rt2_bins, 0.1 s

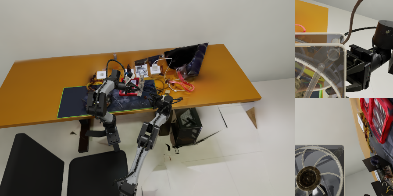R 328 327 147, -36 93 -9, -29 -20 -94, 36. L 251 353 230, 91 -35 -21, -29 -91 28, 4. Camera 24 -494 1152, 21 62 -76, 94 -33 0

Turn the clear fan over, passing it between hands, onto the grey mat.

0 124 133 128 128 128 128 158 128 128 129 129 126 127 255
